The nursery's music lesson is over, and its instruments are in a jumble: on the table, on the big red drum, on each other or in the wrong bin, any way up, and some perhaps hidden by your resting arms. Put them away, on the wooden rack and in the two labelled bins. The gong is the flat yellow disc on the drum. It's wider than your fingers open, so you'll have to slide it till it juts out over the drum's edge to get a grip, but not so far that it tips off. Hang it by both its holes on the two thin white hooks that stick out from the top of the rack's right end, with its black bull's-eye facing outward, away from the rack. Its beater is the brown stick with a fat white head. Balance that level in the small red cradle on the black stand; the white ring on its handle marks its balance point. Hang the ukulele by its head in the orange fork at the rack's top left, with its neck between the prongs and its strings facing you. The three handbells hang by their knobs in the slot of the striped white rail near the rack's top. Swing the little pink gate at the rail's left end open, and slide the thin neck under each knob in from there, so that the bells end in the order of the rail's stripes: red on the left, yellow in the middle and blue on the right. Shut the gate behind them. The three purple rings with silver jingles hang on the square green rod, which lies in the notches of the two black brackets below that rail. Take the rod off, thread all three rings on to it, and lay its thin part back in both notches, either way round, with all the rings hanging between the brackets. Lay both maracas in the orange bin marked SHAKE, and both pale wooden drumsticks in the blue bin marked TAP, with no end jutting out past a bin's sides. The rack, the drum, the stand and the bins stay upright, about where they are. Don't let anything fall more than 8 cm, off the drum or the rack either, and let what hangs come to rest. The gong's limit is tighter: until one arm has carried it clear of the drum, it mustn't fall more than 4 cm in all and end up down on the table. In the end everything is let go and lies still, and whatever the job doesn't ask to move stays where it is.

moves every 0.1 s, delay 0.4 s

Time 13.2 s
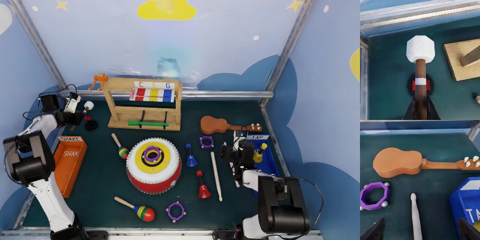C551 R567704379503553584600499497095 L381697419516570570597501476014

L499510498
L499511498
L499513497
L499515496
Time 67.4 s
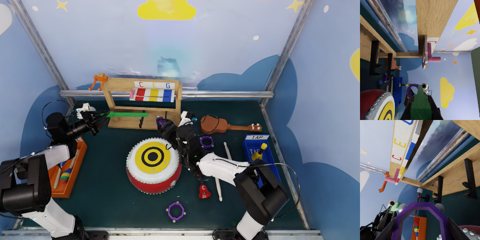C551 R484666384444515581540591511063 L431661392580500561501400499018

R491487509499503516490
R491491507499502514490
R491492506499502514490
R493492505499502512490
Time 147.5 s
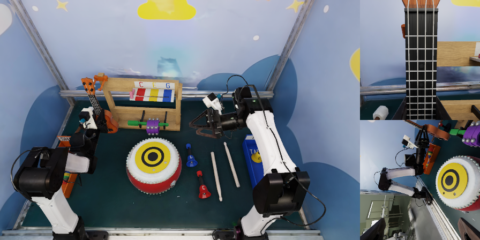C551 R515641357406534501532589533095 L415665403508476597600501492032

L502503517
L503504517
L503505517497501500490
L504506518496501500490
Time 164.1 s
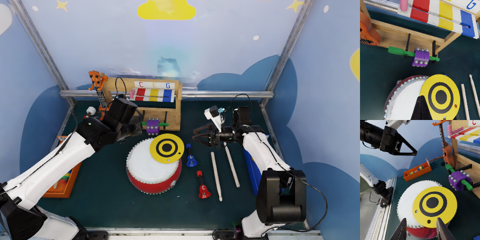C551 R517661363402519511516533593039 L461654373515568572597475504000

R503511505533497501500 L476465513523494513500
R503514505532497500500 L480473510518495510500
R503513506532497500500 L484479507514495507500
R504515506532498499500 L489484505510496504500
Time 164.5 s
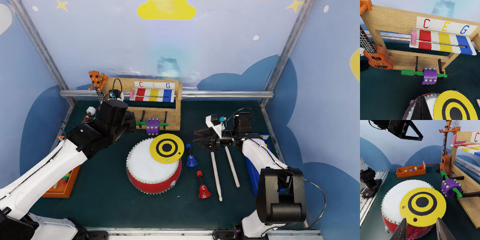C551 R518665364402515512514508599039 L455647377508553584599487499000

R504517505531499499500 L493487503508497502500
R504518505530499498500 L496488503506498500500
R503516505531499498500 L496489502506498499500
R504516505531499498500 L496490502505498499500
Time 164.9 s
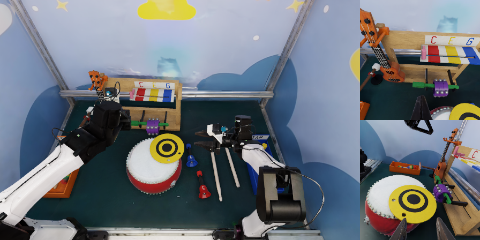C551 R519669365402511515512475596039 L449642379500540592600500500000

R504517503530500498500 L497490502505498498500
R504517503530500497500 L497492501504498498500
R504516502531500497500 L498495501503498499500
R504515503531500497500 L499498500
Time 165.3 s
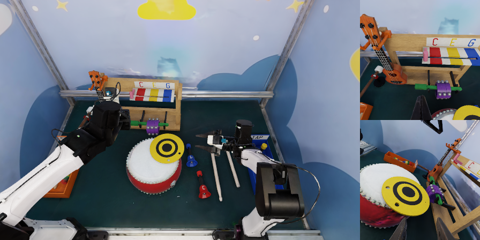C551 R520674365402508517510448585039 L448641380498538592600502501000

R504516502530500497500
R504515501530501497500
R503513501530501496500 L502501500
R503512500530501496500 L502502500
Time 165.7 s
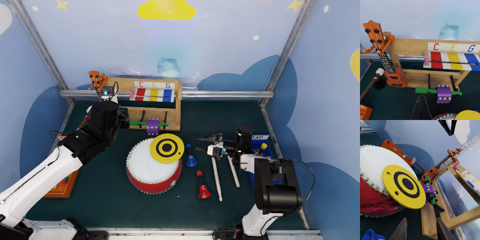C551 R521679365402506519509429570039 L448639380497535594600501502000

R502512501530501496500 L502501500
R502513500529501496500 L502501500
R501512500529501496500 L501501500
R499509500527500497500
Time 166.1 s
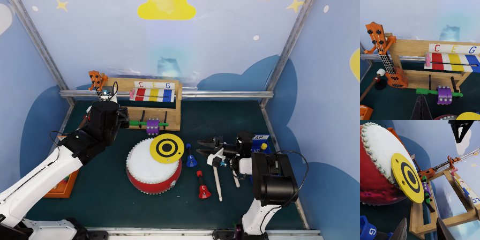C551 R523683365402504521507412548039 L447638380496534594600501504000

R498508501526500497500
R497508502519501498500
R496507503514502498500
R489506505507503499500
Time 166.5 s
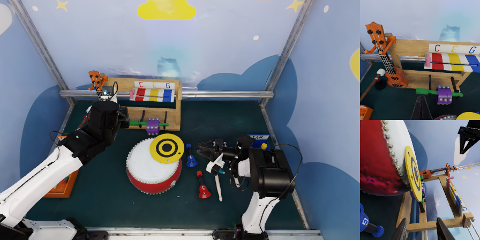C551 R523687365402502522502402518039 L447638380496534594600501504000

R483506507502503500500
R480508508499503500500
R485508510498504500500
R489506511498504500500
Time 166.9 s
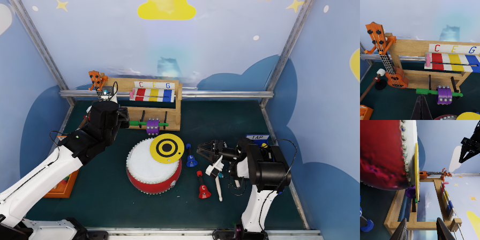C551 R523688365402500521500400499039 L447638380496534594600501504000

R490505511498504500500
R490506510497503500500
R490507510497503500500
R490507510497503500500
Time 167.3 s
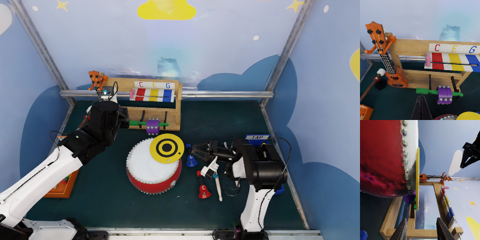C551 R517688364402500520500400496039 L447638380496534594600501504000

R490507509497503500500
R492507509497503500500
R496507509497503500500
R498507510497503500500
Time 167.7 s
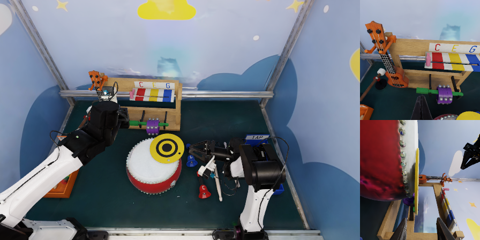C551 R515688365402500519500400496039 L447638380496534594600501504000

R498507509497503500500
R498507509497503500500
R498507508496503500500
R499505507497503500500
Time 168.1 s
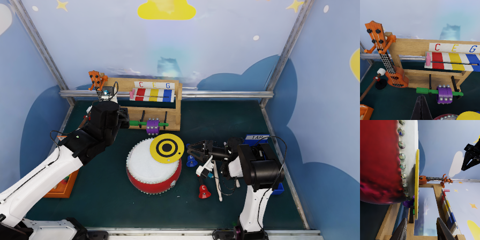C551 R513688365402500519500400496039 L447639380496535594600501503000

R499503504498502500500
R500501502
hold
hold
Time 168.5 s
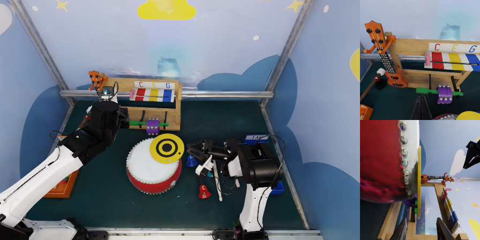C551 R513689366402500520499400497039 L447639380496535594600501503000

hold
hold
R494500502499500501500
R488500505498501501500
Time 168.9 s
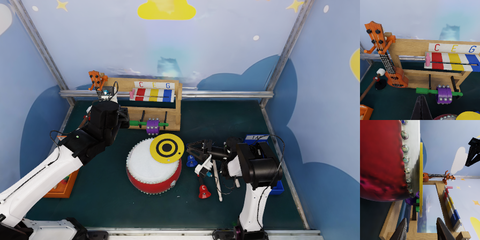C551 R512690367402500522499400498039 L447638380497534594600501503000

R489500505
R489498505
R491498505
R490498504
R493499503
R494499503
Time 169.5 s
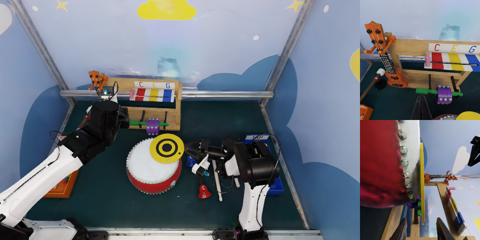C551 R509690368402500521500400501039 L447638380497534594600501503000

R494499502
R492499502501500500500
R491499501
R494500502
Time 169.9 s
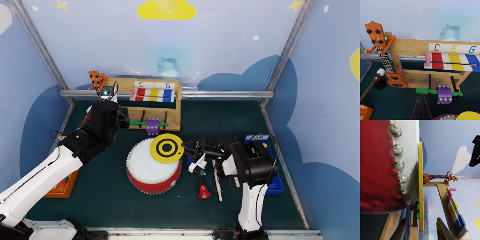C551 R506690369402500522500400501039 L447638380497534594600501503000

R497500501
hold
hold
hold
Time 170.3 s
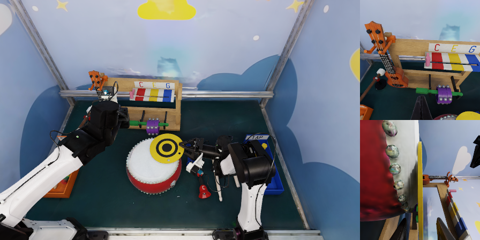C551 R504690369402500521500400500039 L447638380497534594600501503000

hold
R500500500501499500462
R500500500501499500462
R500500500501499500483
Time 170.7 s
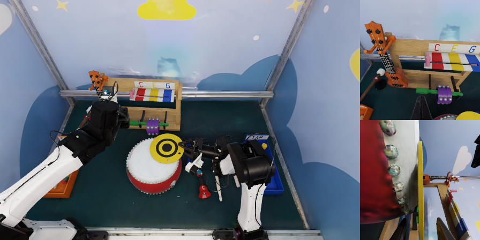C551 R503690369402500522500400500039 L447638380497534594600501503000

hold
hold
hold
hold
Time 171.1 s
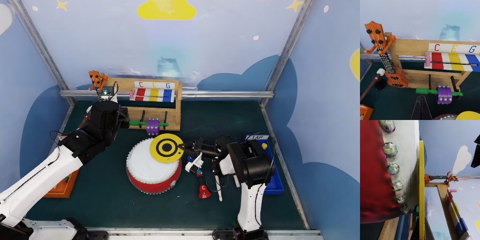C551 R503690370402500522500400500003 L447638380497534594600501503000

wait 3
R500491500498500500498
R500482500495500499498
R501476501492501500498
R502470501490502500498
R504473504485505501498
R507479507480507502498
R509484508476509502498
R510486509474510503498
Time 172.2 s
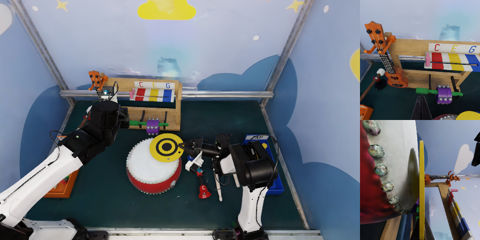C551 R503689370402502521499400504004 L447638380497534594600501503000

R512485510474511503498
R513483511475511503498
R513483511475512504498
R513482511476513504498
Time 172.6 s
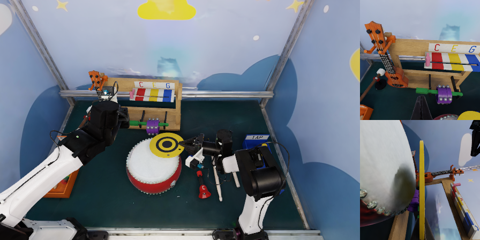C551 R503684369403505523500402521004 L447638380497534594600501503000

R514483510476513504498
R514483511477514504498
R515482512477514504498
R515483512477515505498
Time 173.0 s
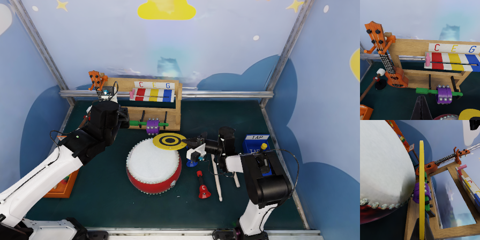C551 R507684372405511530504411546004 L447638380497534594600501503000

R516483511478515505498
R516483511478516505498
R516482511479516505498
R515481512480517505498
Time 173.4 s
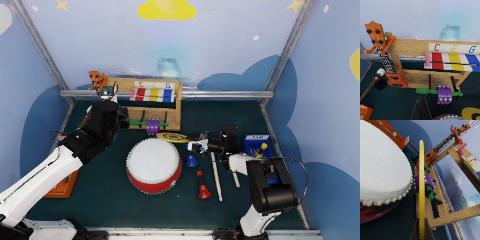C551 R511682374410519539514428568004 L447638380497534594600501503000

R515482512480517505498
R515483512480517505498
R515483512481518505498
R515483512481518504498
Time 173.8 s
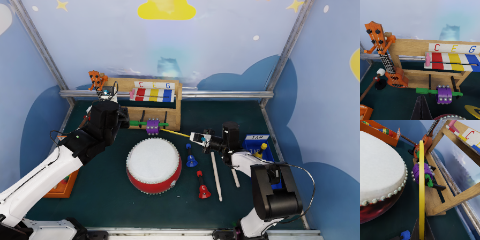C551 R515682377415527546527447581004 L447638380497534594600501503000

R514483511482519504498
R513482512483519504498
R513482511483520504498
R512481512484520504498
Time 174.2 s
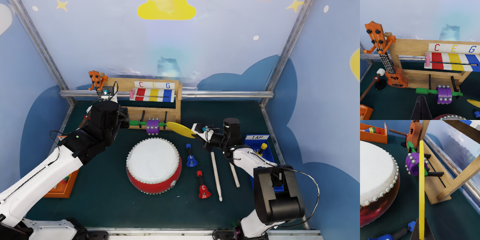C551 R518682380422537551541468586004 L447638380497534594600501503000

R513481512484521504498
R512482512485521503498
R511484512485521503498
R510486512485522503498
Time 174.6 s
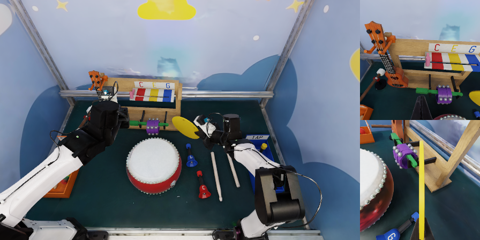C551 R522683383431547555557487582004 L447638380497534594600501503000

R510488513485523502498
R511490513484523502498
R512489514485524501498
R513487514487525501498
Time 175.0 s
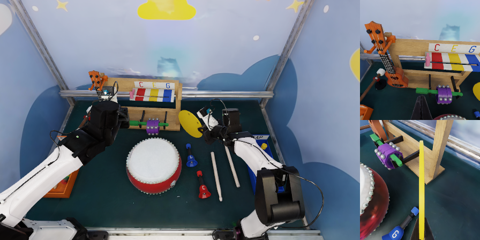C551 R525680387442557558572502570004 L447638380497534594600501503000

R512484515489527500498
R512482515490528500498
R512478518492529499498
R513475519494530497498
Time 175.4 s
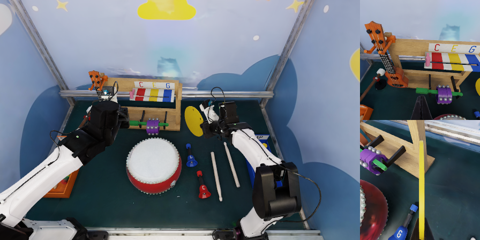C551 R528680391454567558585513552004 L447638380497534594600501503000

R512471519497530495498
R510468519499530493498
R504465518503526490498
R499463517505523487498
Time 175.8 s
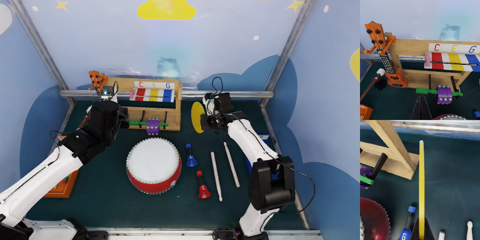C551 R530677395468575558594517531004 L447638380497534594600501503000

R498471511505516489498
R501478506505511492498
R506485503504508495498
R505485504505506496498
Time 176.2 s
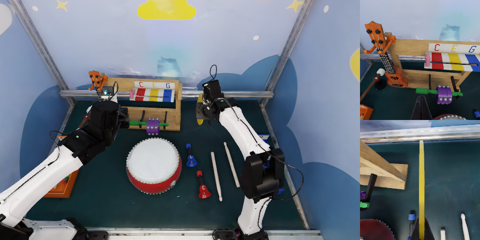C551 R529669402489578561599510505004 L447638380497534594600501503000

R502482507506504497498
R499480508507503498498
R498481506507502499498
R500482505507503499498
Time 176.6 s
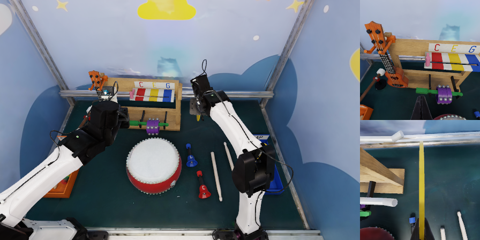C551 R526666404500579562600502498004 L447638380497534594600501503000

R502484505506503499498
R503484505506503499498
R502484505506503500498
R502484505506503500498
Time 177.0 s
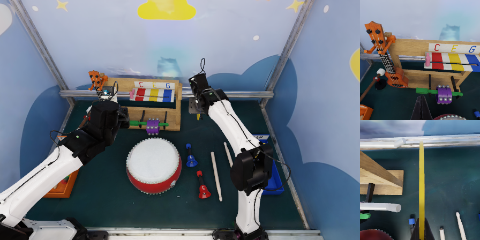C551 R525665405502578562600500497004 L447638380497534594600501503000

R501485505506502500498
R501487504505501500498
R500491503504501500498
R500492502503500501498
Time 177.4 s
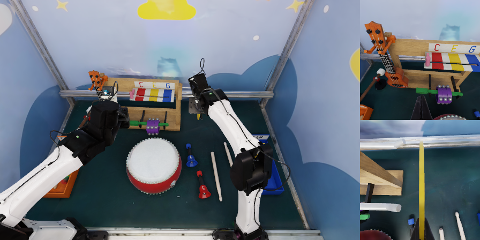C551 R525665405502578562600500497004 L447638380497534594600501503000

R499493501
R499494500
R500495500
R500495499
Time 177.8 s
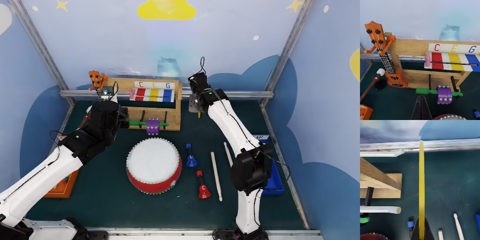C551 R526663406505576565600498495004 L447638380497534594600501503000

R500496499
R500496498
R500496498
R500496498
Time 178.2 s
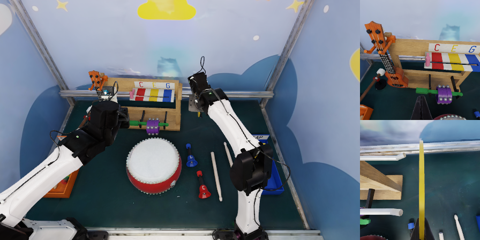C551 R526662406504575566600499495004 L447638380497534594600501503000

R500497499
hold
hold
hold
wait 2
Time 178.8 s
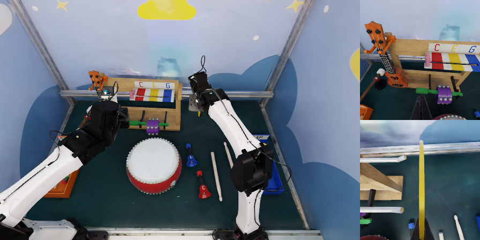C551 R526661406504575566600499495004 L447638380497534594600501503000

hold
hold
hold
R499501500500501499498
R496500500501501498498
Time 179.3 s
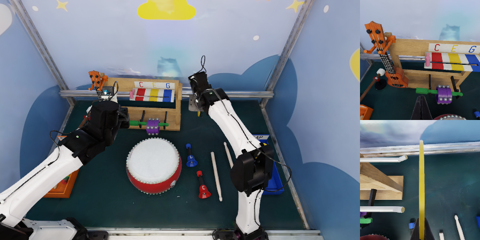C551 R526661406503575566600500495004 L447638380497534594600501503000

R494501500
R492502500
R494504500
R498505501
R501508501499502498498
R502508502498502498498
R502508502498502498498
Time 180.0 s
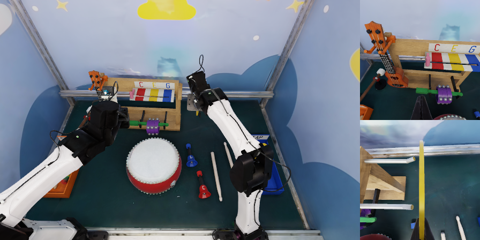C551 R524660406502574567600500496004 L447638380497534594600501503000

R502508502498502498498
R502511501498502498498
R500513501497502498498
R497512500497501498498
R494511500
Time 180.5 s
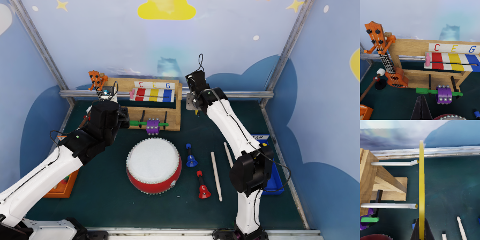C551 R523658406502573568600501496004 L447638380497534594600501503000

R492506500
R494501500
R497499500
hold
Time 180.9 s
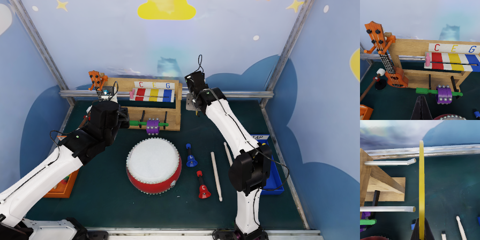C551 R523660406504574567600499494004 L447638380497534594600501503000

hold
hold
hold
hold
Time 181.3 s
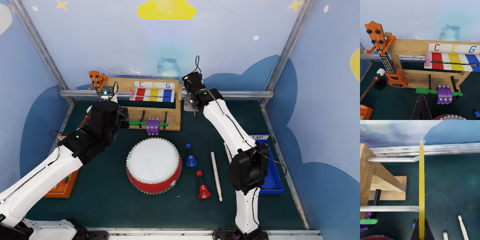C551 R521661406504574567600499495004 L447638380497534594600501503000

hold
hold
hold
hold
hold
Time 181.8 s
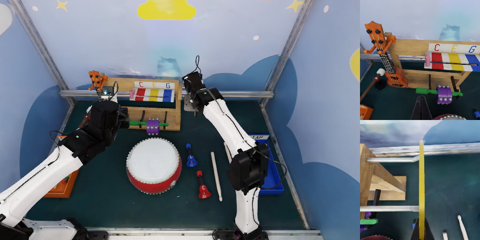C551 R521661406505574567600499494004 L447638380497534594600501503000

R499502500
R498505500500499501498
R498504500
R499504501
R499505501
R499504500
R496506500
R493507501500500501498
R490506500
R489506500
R489505501
R491503502
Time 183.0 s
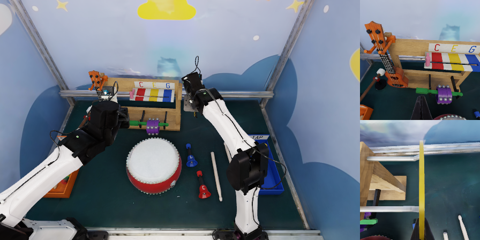C551 R521661406505574567600499495004 L447638380497534594600501503000

R493502501
R492500501
R491500501
R492500501
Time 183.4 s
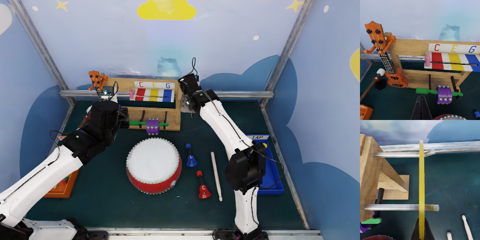C551 R518663406504575567600499495004 L447638380497534594600501503000

R496500500
hold
R502500499
hold
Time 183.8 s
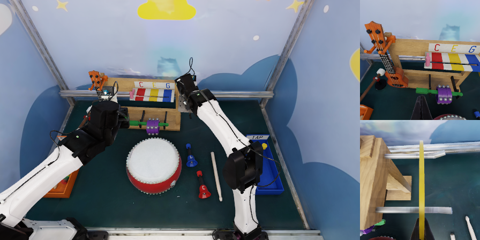C551 R515663407503574567600500495004 L447638380497534594600501503000

hold
hold
hold
hold
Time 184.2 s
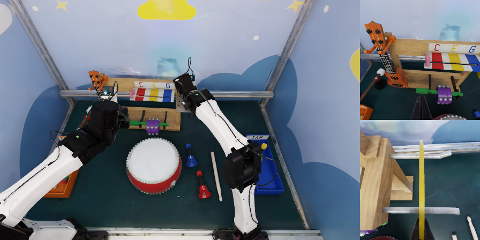C551 R514663407503574567600500495004 L447638380497534594600501503000

hold
hold
hold
R500500500500500500532 L505503510
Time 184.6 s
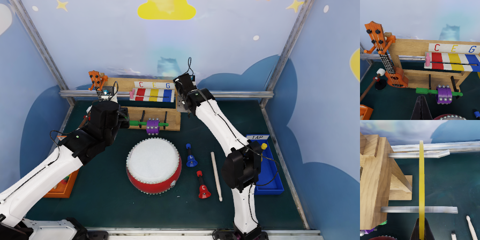C551 R514663407504574567600499495004 L447638380497534594600501503000

R500500500500500500532 L510504520501498499500
R500500500500499500522 L516508532501497499500
R499502499 L518508537501496498500
R499502499 L515505535503496498500
R499502499 L514503535504495497500
R499502499 L512502534504495497500
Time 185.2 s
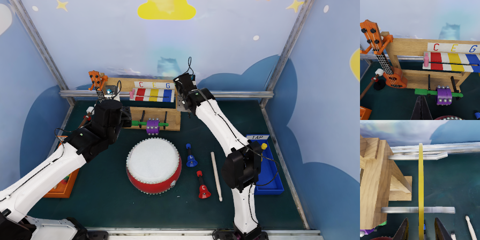C551 R514662407504574567600499494034 L450640384496536593600502503000

R499502499 L509500529504495497500
R500499493498500500500 L502501525503495498500
R501495487 L496501522503494499500
R501495487 L493498517503495499500
